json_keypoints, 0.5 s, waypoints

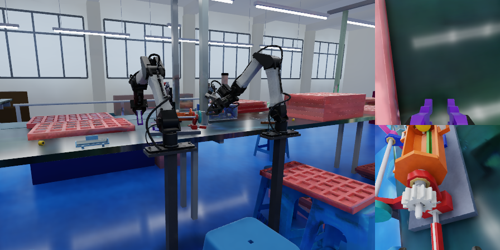R 320 -59 110, 5 90 -42, 81 -29 -51, 51. L 585 292 90, 60 -14 -79, -19 -98 3, 35. Camera -882 649 288, 89 -42 -18, -43 -90 0
{"right": {"points": [313.3, -167.5, 160.9, 291.2, -48.7, 128.4, 348.4, -69.2, 92.0]}, "left": {"points": [513.3, 309.0, 184.1, 580.2, 265.1, 90.5, 590.4, 319.2, 88.7]}}

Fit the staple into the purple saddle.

{"right": {"points": [286.0, -247.0, 165.4, 287.1, -127.9, 126.5, 342.7, -160.5, 94.7]}, "left": {"points": [475.7, 282.6, 286.0, 554.1, 258.0, 198.0, 557.5, 277.7, 197.8]}}
